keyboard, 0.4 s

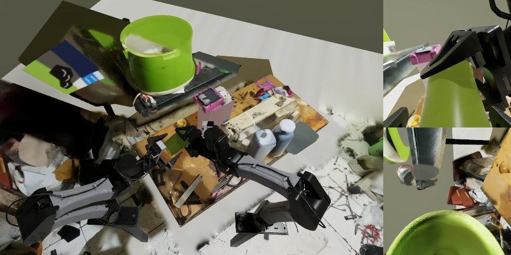R -41 747 456, -75 30 58, 24 95 -17, 75. L -76 745 417, 77 -6 64, 63 22 -74, 91. Camera 993, 0 83 56, 100 0 0

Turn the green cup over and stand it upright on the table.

R> a1 s1 x41 L> a1 f2 w2 q1 j1
